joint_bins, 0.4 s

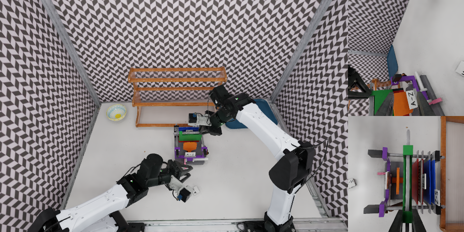R joints 28 109 109 -70 -23 -61, 354 -47 208, 10 50 -86, 99 1 12, 14. L joints -47 59 28 6 21 82, 185 19 170, 30 -87 -39, -42 25 -87, 33. Camera -104 64 875, 64 1 -77, -1 -100 -2

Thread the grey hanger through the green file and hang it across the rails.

126 133 122 133 124 128 0 128 128 128 128 128 128 91
